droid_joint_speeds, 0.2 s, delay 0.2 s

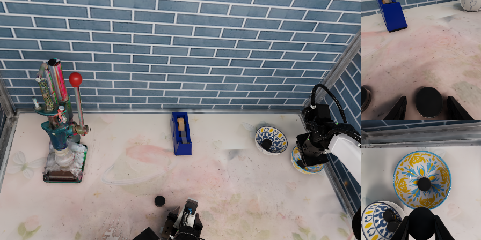R joints -5 119 102 -54 19 78, 467 -409 113, 27 -36 -89, -96 -9 -25, 33. L joints -50 119 36 58 -22 -10, 332 2 12, 82 -41 -40, -45 -89 0, 56. Camera 3 194 888, 61 -19 -77, -12 -98 14

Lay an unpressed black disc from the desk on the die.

[0.00, 0.00, 0.00, 0.00, 0.00, 0.00, 0.79, 0.00, 0.00, 0.00, 0.00, 0.00, 0.00, 0.41]
